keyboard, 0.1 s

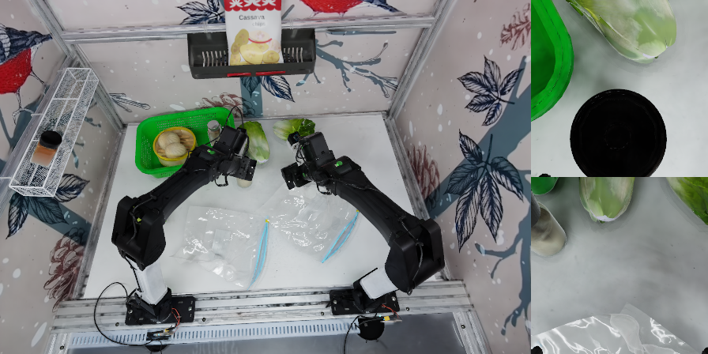R 87 784 511, -30 78 55, 88 0 48, 90. L -100 819 549, 17 85 50, 95 0 -32, 86. Camera 969, -1 85 53, 100 2 0

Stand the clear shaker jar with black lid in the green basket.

R> d3 r1 L> f1
